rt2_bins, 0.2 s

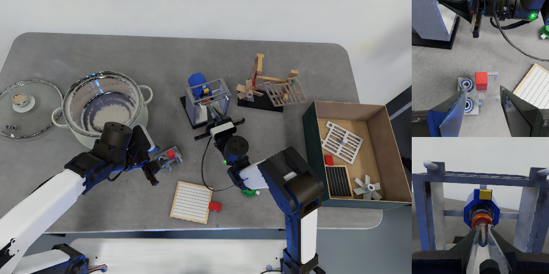R 465 -66 104, 93 37 1, 37 -93 1, 9. L 292 77 133, 36 -61 -70, -86 -51 0, 39. Camera 15 -4 852, 42 -6 -90, -1 -100 6

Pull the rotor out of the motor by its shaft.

0 128 128 127 128 128 128 255 128 128 128 128 128 128 134
